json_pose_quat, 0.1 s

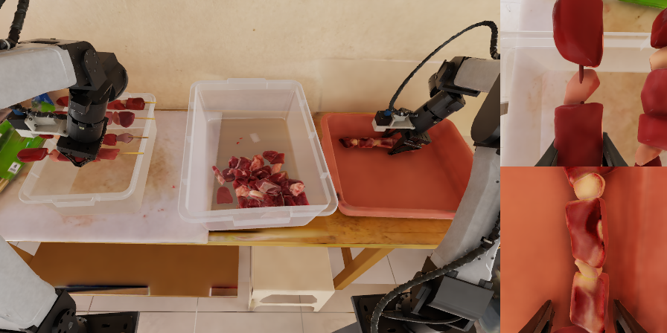R 421 -424 22, 10 35 -93, 99 -6 9, 55. L 329 341 126, 3 49 -87, 100 0 3, 33. Camera -59 11 570, 61 -5 -79, -7 -100 2
{"right": {"position": [0.421, -0.424, 0.022], "rotation": [0.093, -0.709, -0.681, -0.161], "gripper": 0.055}, "left": {"position": [0.329, 0.341, 0.126], "rotation": [0.169, -0.681, -0.686, -0.191], "gripper": 0.033}}

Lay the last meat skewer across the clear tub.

{"right": {"position": [0.425, -0.418, 0.017], "rotation": [0.092, -0.705, -0.682, -0.170], "gripper": 0.054}, "left": {"position": [0.328, 0.339, 0.121], "rotation": [0.168, -0.685, -0.683, -0.189], "gripper": 0.000}}
